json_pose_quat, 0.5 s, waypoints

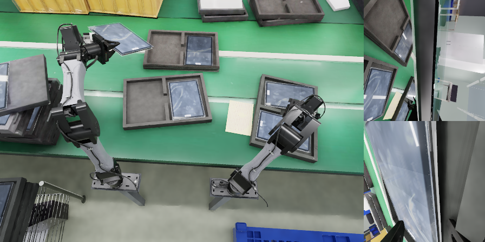R 414 -559 46, 72 -17 -67, -65 16 -74, 55. L 488 271 328, 71 -63 -33, 28 -18 94, 9. Camera -195 -30 963, 47 2 -88, 6 -100 1
{"right": {"position": [0.414, -0.559, 0.046], "rotation": [0.251, -0.566, 0.718, -0.316], "gripper": 0.055}, "left": {"position": [0.488, 0.271, 0.328], "rotation": [0.535, 0.734, 0.352, 0.225], "gripper": 0.009}}

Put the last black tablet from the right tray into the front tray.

{"right": {"position": [0.428, -0.559, 0.031], "rotation": [0.278, -0.553, 0.709, -0.338]}, "left": {"position": [0.487, 0.271, 0.328], "gripper": 0.000}}
